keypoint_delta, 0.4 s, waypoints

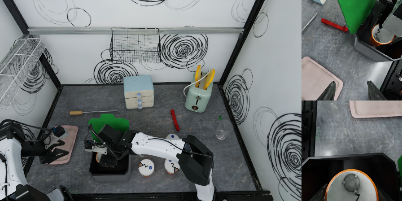R -205 775 302, -57 82 3, 5 0 100, 65. L -365 700 311, 53 77 36, 56 0 -83, 49. Camera 895, 1 77 63, 100 -1 0

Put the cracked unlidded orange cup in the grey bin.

R497513502498499517496498487 L500500500503500496498500504
